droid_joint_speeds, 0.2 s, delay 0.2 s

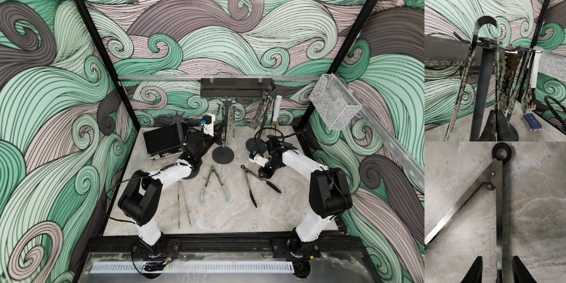R joints 11 101 69 -49 -9 -38, 336 -211 68, 14 19 -97, 77 -64 -2, 32. L joints -31 99 64 43 6 -12, 446 12 330, 78 -60 14, -62 -76 18, 3. Camera -130 60 887, 65 0 -76, 0 -100 0

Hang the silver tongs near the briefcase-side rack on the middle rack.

[0.00, 0.00, 0.00, 0.00, 0.00, 0.00, 0.66, -0.40, 0.16, 0.17, -0.01, -1.08, 0.12, 1.00]
